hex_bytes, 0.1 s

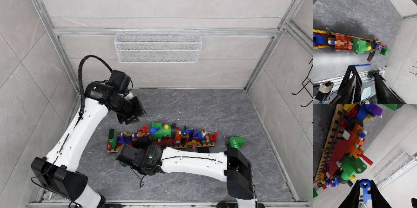R -38 689 378, -2 51 86, -61 -69 39, 22. L -57 587 419, 50 84 22, 80 -55 24, 39. Camera 888, 1 77 64, 100 -1 0

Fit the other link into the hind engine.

80181980A7E67F97F3E0A800800800800800800951
